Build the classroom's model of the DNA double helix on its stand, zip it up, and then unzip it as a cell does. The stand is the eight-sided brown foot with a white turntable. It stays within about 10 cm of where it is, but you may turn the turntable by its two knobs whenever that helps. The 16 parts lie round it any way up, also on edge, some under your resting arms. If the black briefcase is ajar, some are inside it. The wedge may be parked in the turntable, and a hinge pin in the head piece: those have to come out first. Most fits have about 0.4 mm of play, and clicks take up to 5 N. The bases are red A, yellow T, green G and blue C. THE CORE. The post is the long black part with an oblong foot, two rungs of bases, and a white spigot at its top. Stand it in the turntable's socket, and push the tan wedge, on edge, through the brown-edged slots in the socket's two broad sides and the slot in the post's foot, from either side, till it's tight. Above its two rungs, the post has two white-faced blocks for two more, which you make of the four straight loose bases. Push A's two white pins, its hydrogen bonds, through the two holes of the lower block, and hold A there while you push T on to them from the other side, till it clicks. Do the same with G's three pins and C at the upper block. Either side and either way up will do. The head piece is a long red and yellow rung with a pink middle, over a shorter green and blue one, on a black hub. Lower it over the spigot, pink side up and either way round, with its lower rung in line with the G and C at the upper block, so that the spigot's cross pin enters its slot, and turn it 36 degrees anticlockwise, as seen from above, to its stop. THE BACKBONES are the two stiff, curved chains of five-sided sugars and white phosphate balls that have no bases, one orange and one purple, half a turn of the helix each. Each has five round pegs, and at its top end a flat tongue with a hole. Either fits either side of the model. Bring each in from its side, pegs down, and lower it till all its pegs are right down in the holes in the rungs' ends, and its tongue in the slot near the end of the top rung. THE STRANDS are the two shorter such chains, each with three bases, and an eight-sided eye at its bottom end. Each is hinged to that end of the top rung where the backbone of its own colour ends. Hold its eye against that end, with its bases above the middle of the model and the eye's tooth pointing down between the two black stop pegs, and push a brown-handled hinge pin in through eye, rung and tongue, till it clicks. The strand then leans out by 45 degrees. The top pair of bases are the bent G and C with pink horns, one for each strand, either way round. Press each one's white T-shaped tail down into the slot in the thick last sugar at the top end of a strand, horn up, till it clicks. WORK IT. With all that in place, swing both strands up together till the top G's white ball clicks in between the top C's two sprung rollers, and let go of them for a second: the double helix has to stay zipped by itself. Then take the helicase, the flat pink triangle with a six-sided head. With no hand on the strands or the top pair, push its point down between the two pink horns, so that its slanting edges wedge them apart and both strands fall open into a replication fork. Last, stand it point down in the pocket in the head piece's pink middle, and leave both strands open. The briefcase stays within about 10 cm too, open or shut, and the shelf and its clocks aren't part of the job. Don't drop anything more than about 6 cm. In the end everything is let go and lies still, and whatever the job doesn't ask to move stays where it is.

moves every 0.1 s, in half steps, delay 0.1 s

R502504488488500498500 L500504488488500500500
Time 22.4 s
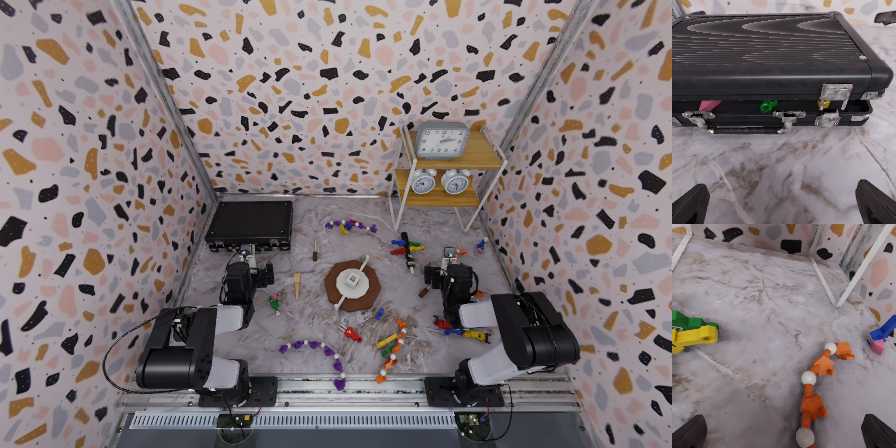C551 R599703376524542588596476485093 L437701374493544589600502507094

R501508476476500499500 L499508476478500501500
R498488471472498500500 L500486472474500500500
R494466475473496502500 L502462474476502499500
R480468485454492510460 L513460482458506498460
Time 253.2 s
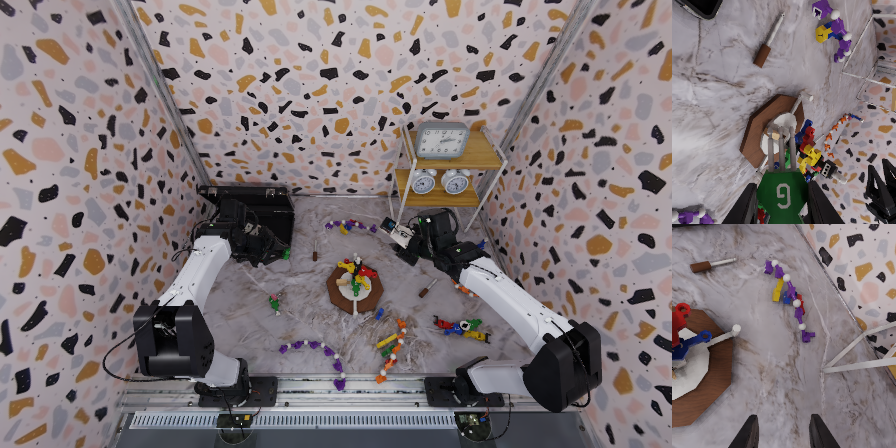C551 R544667374462565566551455574030 L467672365563571532551431552033

R419450529530498500500 L530464476481492481490
R420450525530498502500 L522474485486494486490
R419450519530500504500 L517482492491496491490
R421448515529502506500 L514486498495500493490
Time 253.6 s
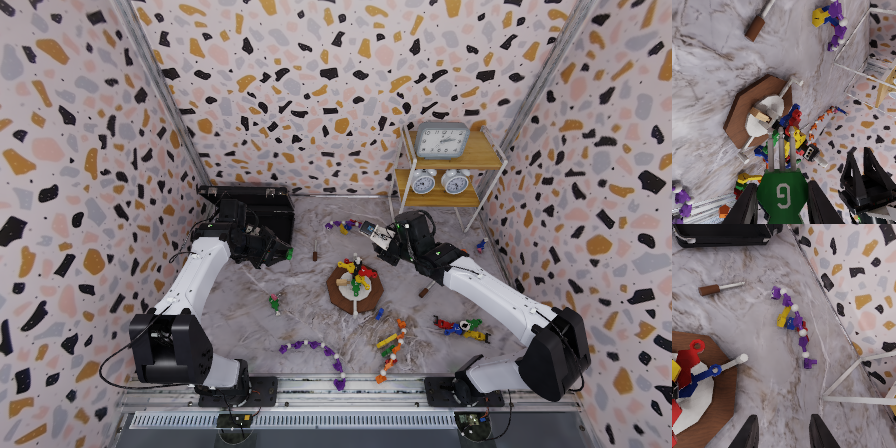C551 R531666374460561569545448572030 L469669362567568530545432558033

R421442517531502509500 L512488500
R402436506534502513500 L512490500
R381434495538502516500 L510490499
R363434472538500518500 L510492501
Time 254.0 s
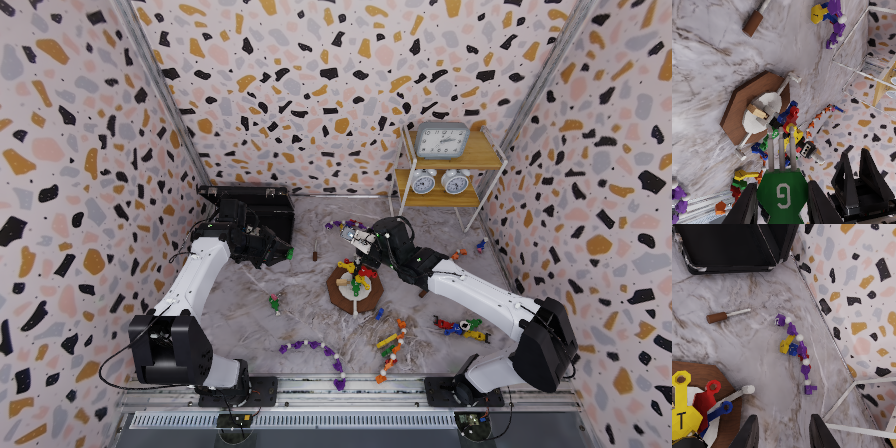C551 R518664372458555572543442569030 L470668362567568529544431558033

R356434459537500522500 L506498501
R365440444533498523500
R372446433529498524500 L500506500
R394452436523496522500 L500506502
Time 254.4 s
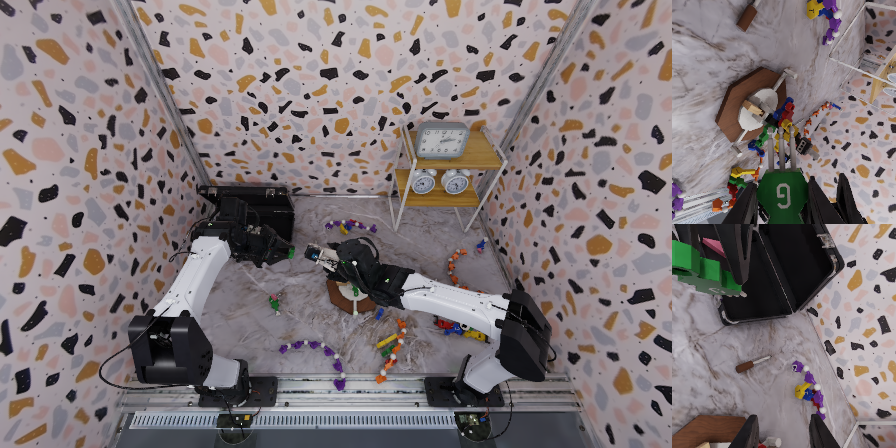C551 R494663360450544574538434565030 L471667362568567529543431558033

R411456443518496519500 L500506502
R437458461514500518500 L500504502
R452458471512502518500
R469460488510504516500
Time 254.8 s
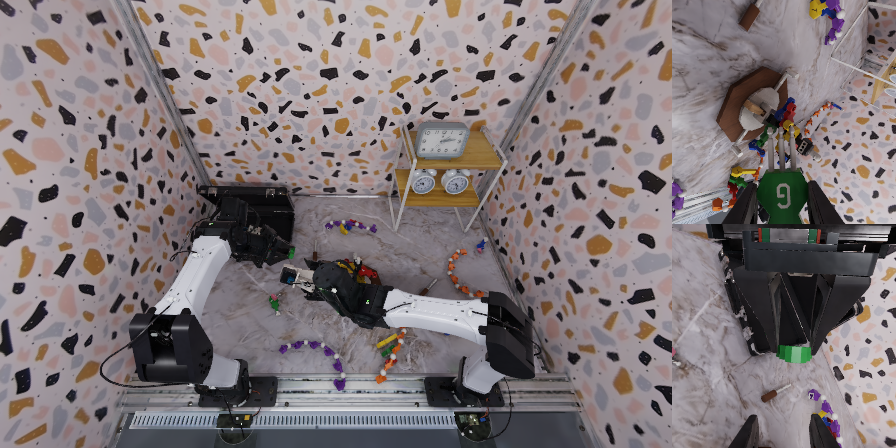C551 R481663349443539573536432564030 L471667362568567528543432559033

R482462499508506515500
R489462508506506513500
R489462508506506513500
R489464508506504513500
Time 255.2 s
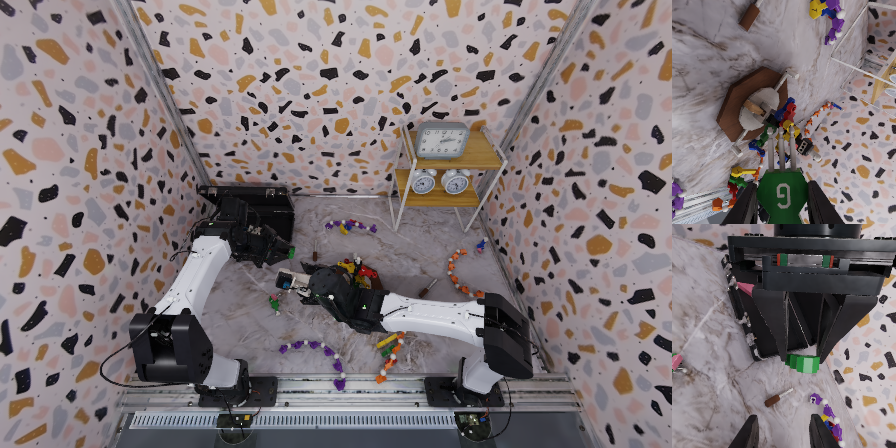C551 R479663347443537573536431563030 L471667362568567528543432559033

R489464506506504513500
R491470505505504511500
R493480503503502507500
R496492501
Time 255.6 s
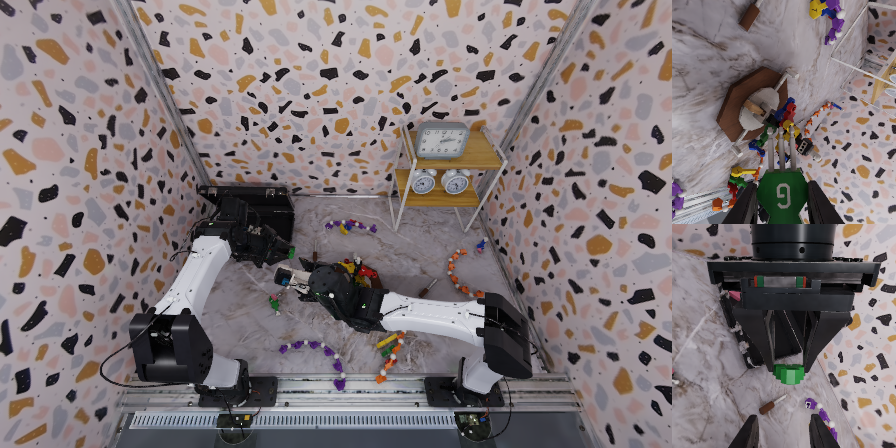C551 R478659348443533575541432561030 L471667362568567528543432559033

hold
R498504498
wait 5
R492506513
R483512522498502500500
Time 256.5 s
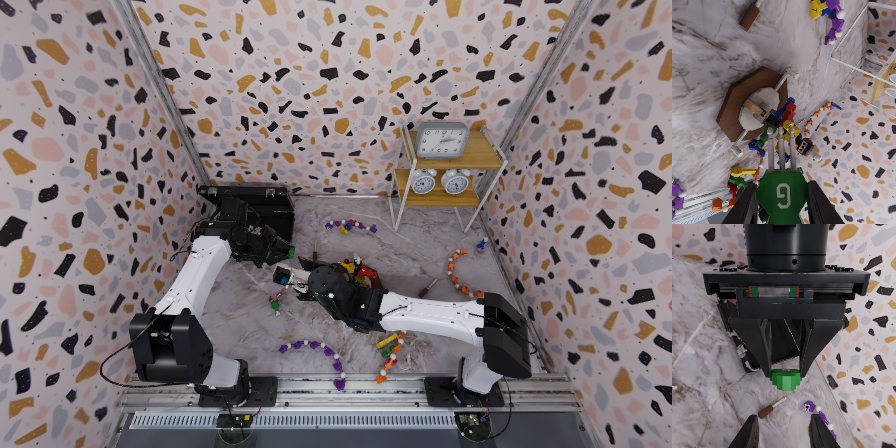C551 R477658348442532575541432560030 L471667362568567528543432559033

R480512525
R484510526
R490504527
R492498527498502502500
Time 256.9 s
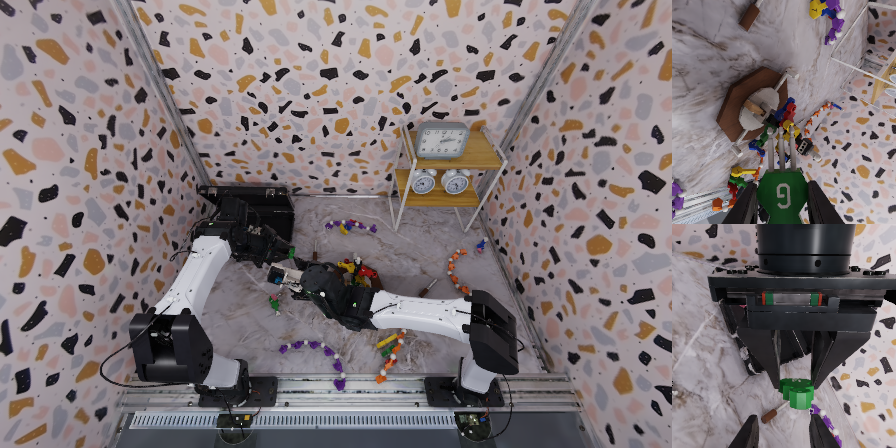C551 R474661350443533575541432561030 L471667362568567528543432559033

R492498525
R493502521
R495508521498502500500
R495508523
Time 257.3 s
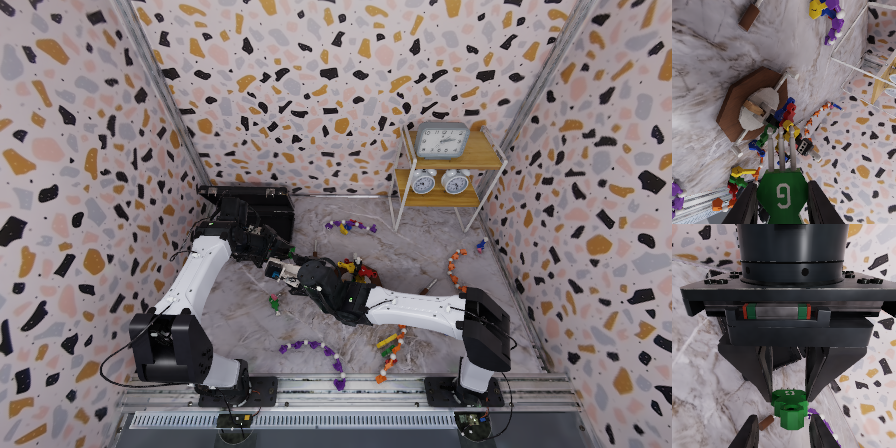C551 R472661353444532576542432560030 L471667362568567528543431559033

R495506520
R502502516
R504502513
R503502510
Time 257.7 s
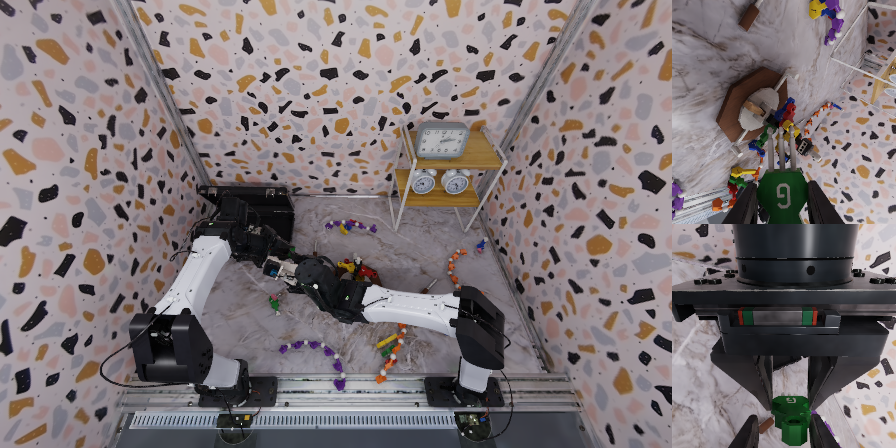C551 R471662354444533576542432560030 L471667362568567528543431559033

R503502508
R503502508
R503502508
R501500504
hold
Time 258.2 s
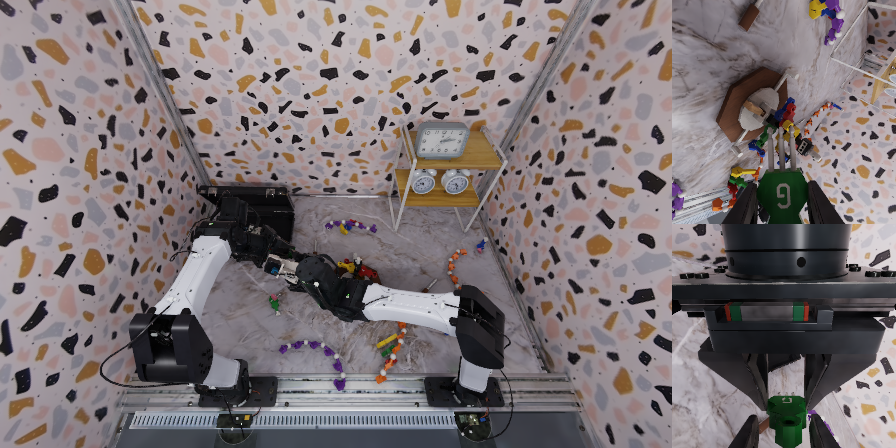C551 R472662355444533576543432560030 L471667362568567528543431559033

hold
hold
hold
hold
R500502500500500500470
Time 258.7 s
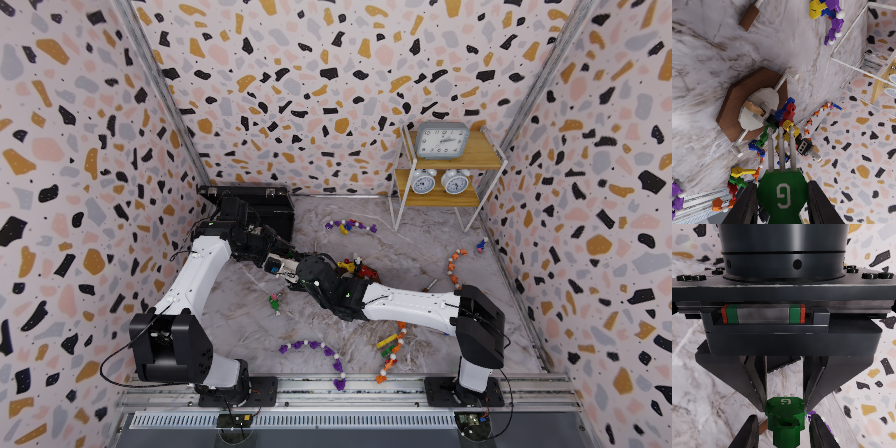C551 R472661356444533576542433560030 L471667362568567528543431559033

R500502500500500500470
R500502500500500500487
R500502498500500500486
R498502498500500500486
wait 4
L500500500500500500516
L500500500500500500516
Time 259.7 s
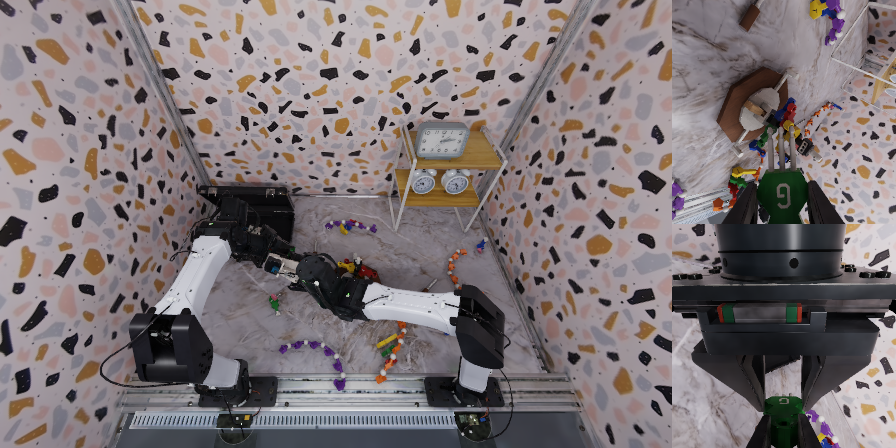C551 R472661356445533576543433560015 L471667362568567528543432559033

L500500500500500500515
hold
R502496500
R502496500
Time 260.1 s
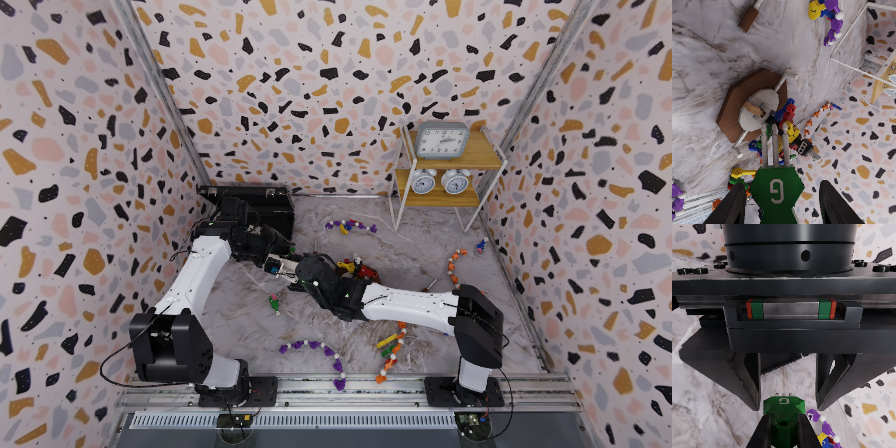C551 R472662356445533576542432560015 L471667362568567529543431558048

R502494500 L489490494502496500500
R502496500 L479480489506494499500
R502496500 L473474488510492499500
R502496500 L470468484512490500500
R502496500 L470474471506490501500
R502496500 L470484457500492500500
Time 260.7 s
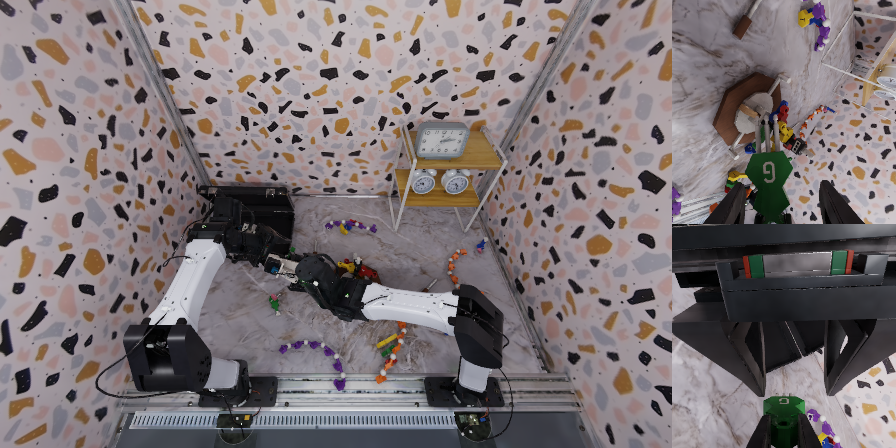C551 R472662356445533576542432560015 L468662361567565536541427555048

R524504518497492492490 L473470435488496498480
R548512533495484481490 L478450418480502497480
R590510560493482477490 L474412411488504502490
R623500574492484475490 L471384409497504510500
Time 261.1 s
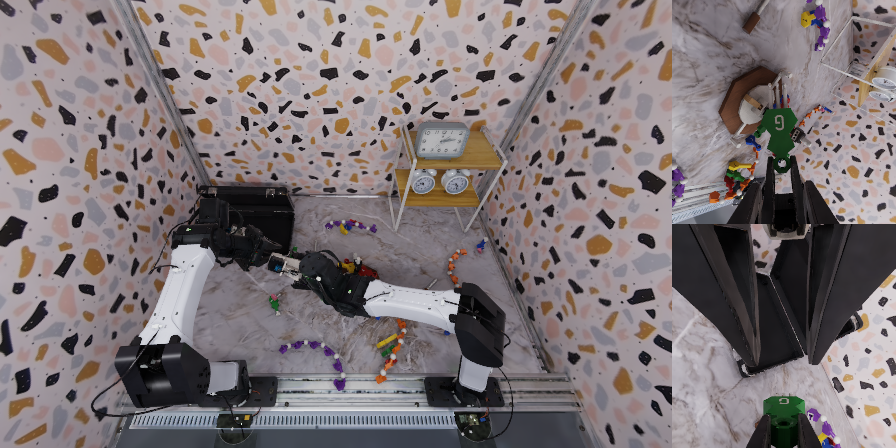C551 R475664359444537574538432563015 L464656355566567535539430559028

R638490568493484479490 L490422442506518527500
R640490555492484483490 L514472476512534544500
R639502532490482482490 L550546515512548556500
R638510522488480484490 L574590545511556562500
